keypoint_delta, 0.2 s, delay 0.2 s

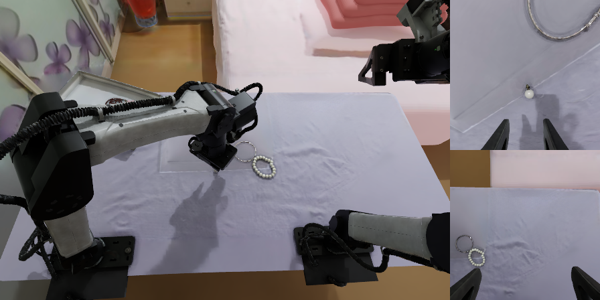R 334 309 331, -1 87 50, 100 -2 5, 94. L -16 554 243, -1 100 -1, 81 0 -59, 35. Camera 617, 2 89 45, 100 -3 0

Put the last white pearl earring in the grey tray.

R500500500 L504506499502500498496500504
